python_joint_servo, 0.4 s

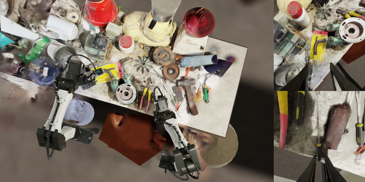R joints 35 99 54 -38 1 9, 253 -138 15, 11 5 -99, 44 -90 0, 22. L joints 4 81 68 -53 19 52, 328 278 178, 41 -30 -86, -76 -63 -14, 50. Camera 153 -19 1449, 13 4 -99, 29 -96 0
right.servo_j([0.606, 1.724, 0.935, -0.658, 0.017, 0.151])
right.gripper.move(0.022)
left.servo_j([0.074, 1.412, 1.182, -0.923, 0.340, 0.914])
left.gripper.move(0.050)

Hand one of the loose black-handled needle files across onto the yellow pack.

right.servo_j([0.606, 1.746, 0.954, -0.661, 0.015, 0.149])
